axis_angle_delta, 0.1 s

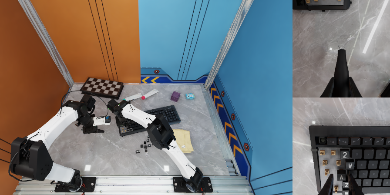R 344 77 42, 20 3 -98, 26 -97 3, 26. L 256 233 126, 4 -11 -99, -97 -24 -1, 23. Camera -124 -59 885, 64 0 -77, 0 -100 0

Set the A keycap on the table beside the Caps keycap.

right position: 0.4 -0.2 0.9; rotation: 0.64 -0.60 -0.48 0.9; gripper: 2.6
left position: 0.0 0.0 0.0; rotation: -0.04 0.59 0.81 0.1; gripper: 0.0
